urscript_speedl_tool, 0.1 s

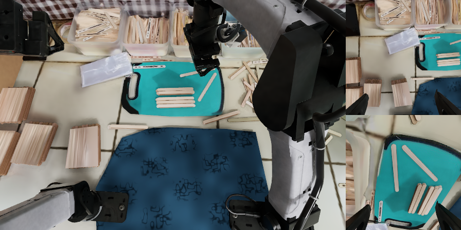R 62 448 349, 0 100 1, 22 1 -98, 91. L -256 257 239, 3 89 45, 100 0 -7, 92. Camera 555, -2 93 37, 100 2 0

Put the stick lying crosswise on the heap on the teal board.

speedl(in_tool([0.001, -0.003, -0.006, 0.00, 0.00, 0.00]), a=5) # right
rq_move(1) # right
speedl(in_tool([0.000, 0.000, 0.000, 0.00, 0.00, 0.00]), a=5) # left
rq_move(0) # left
